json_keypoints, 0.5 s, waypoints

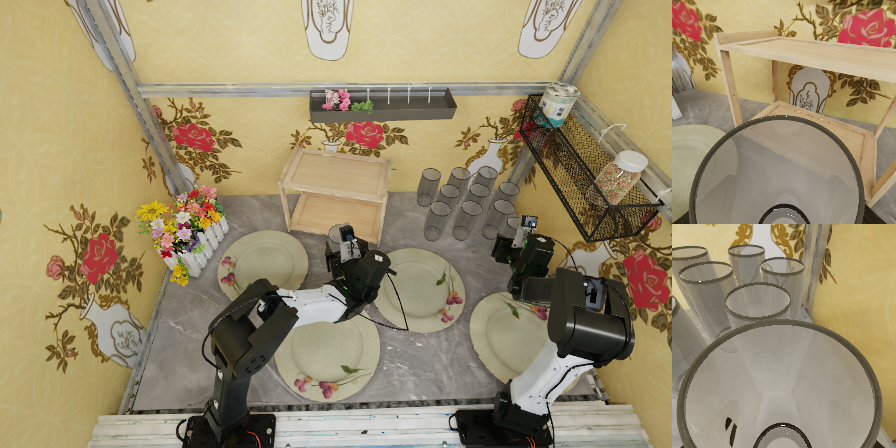R 455 -449 102, 90 -24 -36, -25 -97 3, 66. L 411 48 164, 94 28 -17, 29 -96 4, 66. Camera -125 61 887, 64 0 -77, -2 -100 -1
{"right": {"points": [347.4, -419.5, 145.8, 466.0, -407.1, 100.9, 444.7, -490.2, 103.5]}, "left": {"points": [297.5, 14.9, 184.8, 423.3, 7.2, 165.7, 398.6, 89.3, 162.5]}}

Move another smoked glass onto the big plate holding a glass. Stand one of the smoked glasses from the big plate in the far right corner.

{"right": {"points": [364.6, -461.2, 128.7, 484.1, -469.4, 105.2, 472.7, -512.9, 105.6]}, "left": {"points": [281.2, 5.4, 134.7, 400.7, 15.6, 111.7, 388.6, 59.2, 113.0]}}
